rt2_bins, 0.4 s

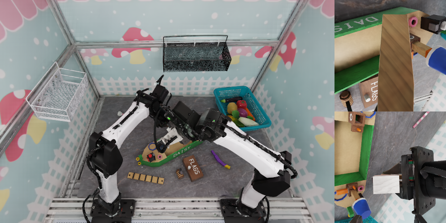R 243 14 326, 54 28 -80, 57 58 59, 48. L 343 24 215, 10 -52 -85, 31 -79 52, 16. Camera -118 47 886, 63 0 -78, 0 -100 0

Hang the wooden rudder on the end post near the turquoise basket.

0 128 128 128 128 128 128 124 128 128 128 127 129 129 255
